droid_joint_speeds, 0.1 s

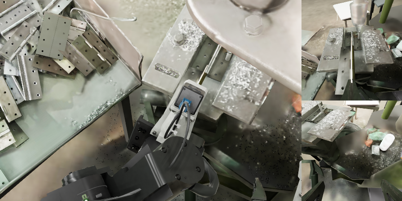R joints 49 31 43 -57 38 30, 187 -171 694, 83 3 -56, 4 -100 1, 92. L joints -54 65 56 -26 -33 -16, 270 11 735, 85 -24 -47, -32 -95 -8, 2. Camera 62 27 1297, 37 6 -93, 16 -99 0

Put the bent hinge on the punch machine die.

[0.00, 0.00, 0.00, 0.00, 0.00, 0.00, 0.00, 0.01, -0.03, -0.19, 0.18, 0.03, 0.01, 1.00]
